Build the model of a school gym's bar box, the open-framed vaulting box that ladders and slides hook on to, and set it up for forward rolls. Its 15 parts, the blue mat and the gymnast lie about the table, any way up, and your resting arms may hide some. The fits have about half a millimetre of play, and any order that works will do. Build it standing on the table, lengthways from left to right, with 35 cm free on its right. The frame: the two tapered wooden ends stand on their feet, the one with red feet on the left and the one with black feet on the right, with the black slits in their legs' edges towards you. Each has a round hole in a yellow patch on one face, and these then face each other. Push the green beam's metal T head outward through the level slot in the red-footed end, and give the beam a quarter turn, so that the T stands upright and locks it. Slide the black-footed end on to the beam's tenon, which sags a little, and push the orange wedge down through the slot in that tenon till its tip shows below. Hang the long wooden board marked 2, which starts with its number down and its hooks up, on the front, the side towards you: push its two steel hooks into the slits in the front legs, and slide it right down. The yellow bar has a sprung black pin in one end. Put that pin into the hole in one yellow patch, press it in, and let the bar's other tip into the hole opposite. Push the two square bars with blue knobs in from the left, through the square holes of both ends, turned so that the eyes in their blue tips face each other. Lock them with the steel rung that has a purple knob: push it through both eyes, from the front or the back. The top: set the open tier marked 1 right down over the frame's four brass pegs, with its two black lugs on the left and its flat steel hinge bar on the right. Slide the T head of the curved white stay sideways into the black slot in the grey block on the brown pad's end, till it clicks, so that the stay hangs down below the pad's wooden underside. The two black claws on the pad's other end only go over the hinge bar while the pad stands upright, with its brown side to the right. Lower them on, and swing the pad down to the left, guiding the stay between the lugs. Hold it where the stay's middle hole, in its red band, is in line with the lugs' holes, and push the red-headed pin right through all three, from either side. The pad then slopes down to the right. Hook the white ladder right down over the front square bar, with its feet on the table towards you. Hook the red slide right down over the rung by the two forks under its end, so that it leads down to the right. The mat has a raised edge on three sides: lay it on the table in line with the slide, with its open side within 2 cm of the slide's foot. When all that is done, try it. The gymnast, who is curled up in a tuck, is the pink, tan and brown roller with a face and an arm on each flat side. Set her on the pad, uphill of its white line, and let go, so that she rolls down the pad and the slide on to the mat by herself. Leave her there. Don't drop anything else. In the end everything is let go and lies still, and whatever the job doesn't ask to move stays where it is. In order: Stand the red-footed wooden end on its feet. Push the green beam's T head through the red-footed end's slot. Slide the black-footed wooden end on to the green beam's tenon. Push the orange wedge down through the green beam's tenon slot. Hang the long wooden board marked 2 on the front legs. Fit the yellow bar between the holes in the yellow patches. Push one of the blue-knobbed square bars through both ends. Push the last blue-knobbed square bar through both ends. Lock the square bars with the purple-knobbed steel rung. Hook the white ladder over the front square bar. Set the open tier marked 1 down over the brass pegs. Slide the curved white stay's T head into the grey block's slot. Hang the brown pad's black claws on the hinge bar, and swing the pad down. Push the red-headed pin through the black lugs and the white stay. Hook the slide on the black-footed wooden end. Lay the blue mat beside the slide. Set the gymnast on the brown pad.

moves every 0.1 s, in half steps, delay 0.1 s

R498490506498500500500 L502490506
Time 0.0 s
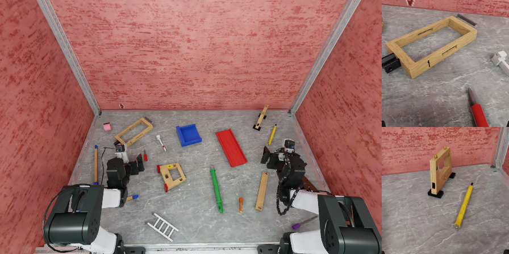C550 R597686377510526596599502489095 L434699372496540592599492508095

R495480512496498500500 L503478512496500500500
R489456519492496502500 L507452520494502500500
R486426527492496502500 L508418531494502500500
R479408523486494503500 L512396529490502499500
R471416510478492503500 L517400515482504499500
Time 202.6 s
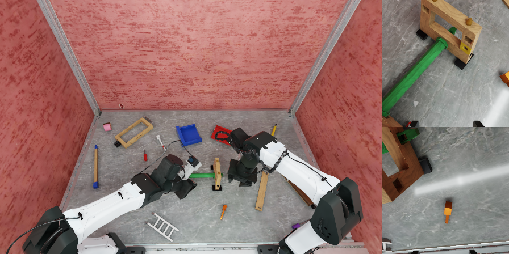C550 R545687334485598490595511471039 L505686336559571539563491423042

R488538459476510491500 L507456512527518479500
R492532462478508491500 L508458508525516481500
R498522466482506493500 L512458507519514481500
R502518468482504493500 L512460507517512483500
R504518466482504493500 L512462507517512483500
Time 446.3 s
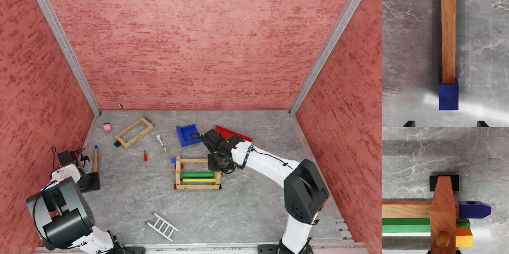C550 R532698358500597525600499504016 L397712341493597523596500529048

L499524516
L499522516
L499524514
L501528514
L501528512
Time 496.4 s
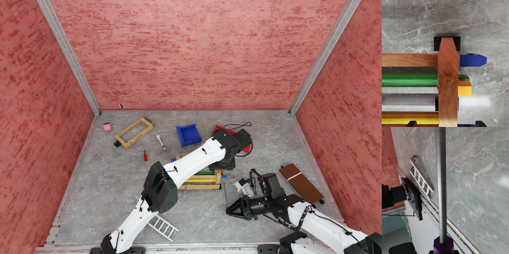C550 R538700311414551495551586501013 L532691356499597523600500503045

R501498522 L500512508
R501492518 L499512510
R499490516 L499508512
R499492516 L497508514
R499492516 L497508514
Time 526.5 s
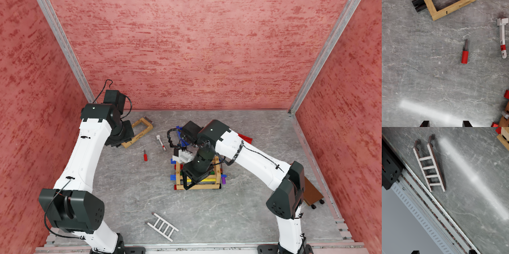C550 R501672325467588466561547564039 L437660366491594533592496538026

R477546473518496469500 L450496499512498501500
R475546475520496469500 L450498497510498501500
R461550472526494469500 L437502487510496501500
R473544473520496471500 L448498497510498501500
R478548469522498471500 L454500493510498503500
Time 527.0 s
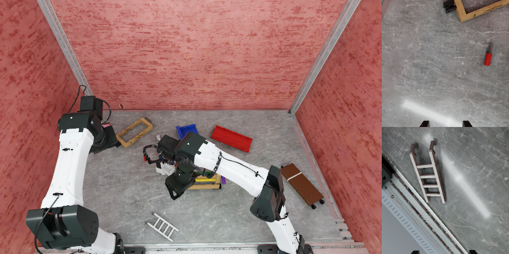C550 R489679318481595474558532575039 L422657357486593534589496546026

R478546471526498473500 L453502489512498503500
R468552466529496474500 L439506477510496503500
R478544471525498477500 L451502489510496503500
R484546469523498477500 L454498491512498505500
R485544473525500479500 L455504485512498505500
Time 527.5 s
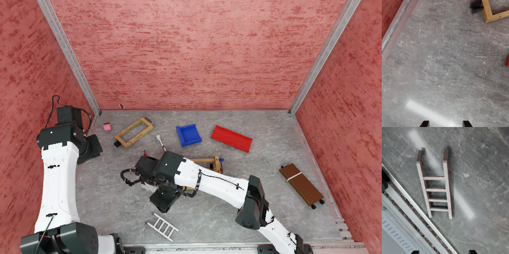C550 R480687310490598484553519583039 L413656347482592536586497551026

R478544471529498482500 L444508471510494505500
R487538475525500483500 L453502485512496505500
R495534476521500483500 L462502492512500507500
R501524488519504487500 L466506496510502507500
R500520496519506489500 L464508494508500506500
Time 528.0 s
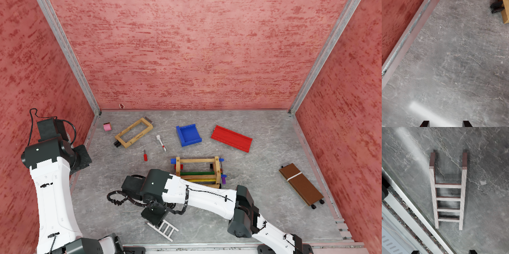C550 R475693304496600491549510586039 L406656338477590537583498555026

R504520494517504487500 L466504498510498507500
R502520492515504489500 L470502504510500505500
R506518494513504489500 L475504515510502503500
R514514497513504489500 L477502519508502502500
R516512501511506489500 L479504521508502502500
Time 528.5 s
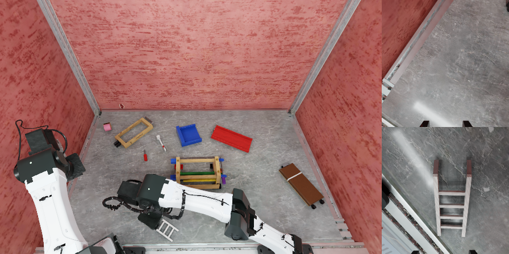C550 R472694303496600496549506587039 L402657330473589537581500558026

R516512501511504489500 L477504517508502504500
R516512499511504489500 L475504515508500504500
R516512499511504489500 L475502515510500505500
R516512499511504489500 L477502519510500505500
R516512499509504488500 L479502523508502502500
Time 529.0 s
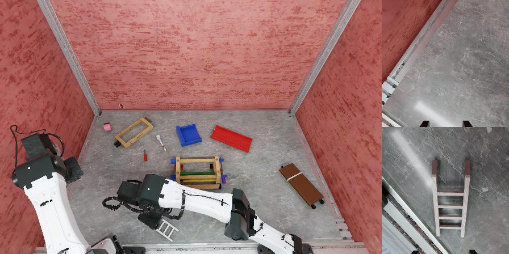C550 R472695303496600496549505587039 L400658327471589537580502560026

R516512499509504488500 L480500529508504502500
R514510499509504490500 L482500531508504500500
R512510501507504490500 L482500533508502500500
R512510501507504490500 L482500533508502500500
R512510499506504492500 L482500533508502502500
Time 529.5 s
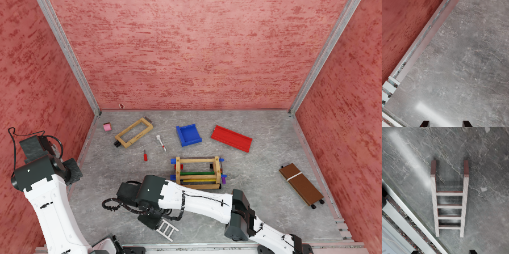C550 R472695303497600498550503587039 L400658326471588537581502559026

R512510499506504492500 L482500533508502502500
R514508499506504492500 L482500533508502502500
R514506499506502492500 L482500531508502500500
R514506499506502492500 L482500531508502500500
R512504499506502492500 L484502529506502500500
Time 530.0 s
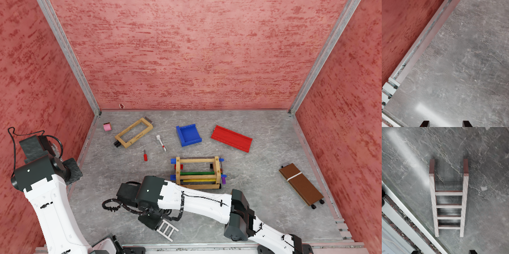C550 R473695303498600498550503586039 L400658327471588538581501559025

R512504499506502492500 L484504527
R512504501506502492500 L485504525
R510504501506502494500 L485504525
R510504501506502494500 L485504525
R510504501506502494500 L487504525
R512504501506502492500 L487504525
R512504499506502492500 L487504525
R510504499504502494500 L487504525
R510504499504502494500 L487504525
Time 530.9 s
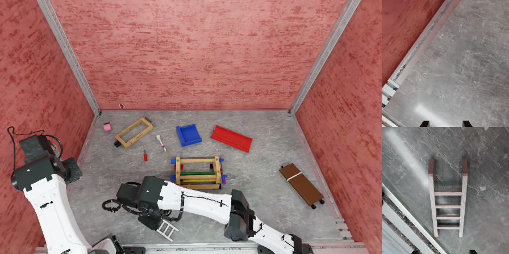C550 R473695303498600499550502587039 L399658328471588538581501559025

R510504501504502494500 L487502521
R510504501504502494500 L491500514
R510504501504502494500 L496498506
R510504501504502494500
R510504501504502494500
